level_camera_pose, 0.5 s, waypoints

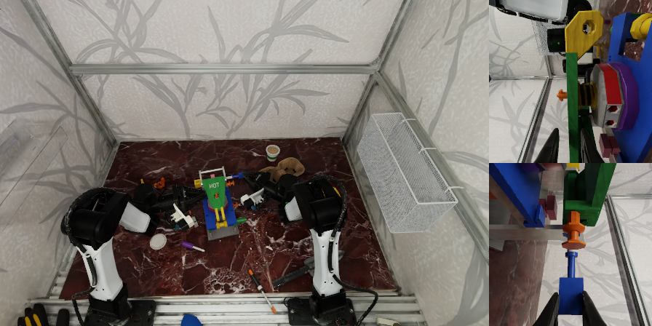R 3 772 561, -84 0 54, 0 -100 0, 24. L -152 746 462, 97 -1 25, 1 100 2, 23. Camera 892, 0 78 63, 100 0 0
R501693390416500554500400500024 L462687365597499525501600502023

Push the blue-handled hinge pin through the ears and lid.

R493693386412500548500400499000 L462686365597499525501600502023
